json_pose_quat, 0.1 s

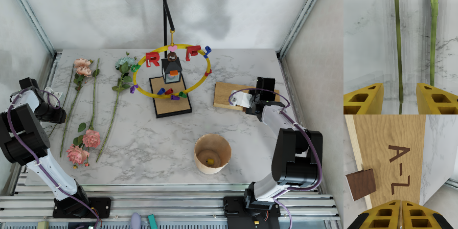R 410 -352 94, 66 -11 -74, 73 -15 67, 0. L 352 463 32, 22 -2 -97, -12 -99 -1, 30. Camera -158 -9 950, 50 -1 -87, -1 -100 1
{"right": {"position": [0.410, -0.352, 0.094], "rotation": [0.271, 0.721, 0.594, 0.233], "gripper": 0.000}, "left": {"position": [0.352, 0.463, 0.032], "rotation": [0.001, 0.992, -0.060, 0.113], "gripper": 0.030}}

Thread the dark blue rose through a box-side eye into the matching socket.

{"right": {"position": [0.411, -0.353, 0.093], "rotation": [0.273, 0.721, 0.594, 0.231]}, "left": {"position": [0.353, 0.463, 0.025], "rotation": [0.000, 0.993, -0.047, 0.104]}}
